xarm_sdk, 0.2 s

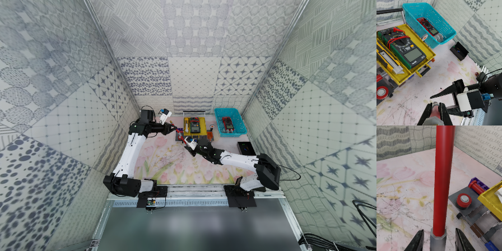R 269 62 187, 54 73 -41, 83 -55 9, 35. L 309 141 347, 34 -83 -45, -70 -54 47, 10. Camera -113 57 887, 63 -1 -77, -1 -100 0
right.set_servo_cartesian([268.9, 61.9, 187.0, 167.5, -64.9, 67.5])
right.set_gripper_position(324)
left.set_servo_cartesian([309.2, 140.7, 346.9, 133.9, -49.6, -14.1])
left.set_gripper_position(92)

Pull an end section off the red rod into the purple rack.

right.set_servo_cartesian([267.8, 63.9, 192.9, 168.3, -64.9, 66.5])
right.set_gripper_position(330)
left.set_servo_cartesian([309.1, 140.6, 347.0, 133.9, -49.6, -14.1])
left.set_gripper_position(0)
